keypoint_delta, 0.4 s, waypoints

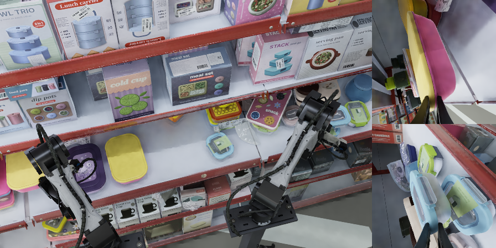R 516 1456 886, 60 48 64, -33 88 -35, 12. L -477 1415 643, -70 50 50, 40 87 -30, 12. Camera 1562, 0 85 52, 100 0 0

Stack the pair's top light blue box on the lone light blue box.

R500500500496511496504489505 L510495503494485506503505498
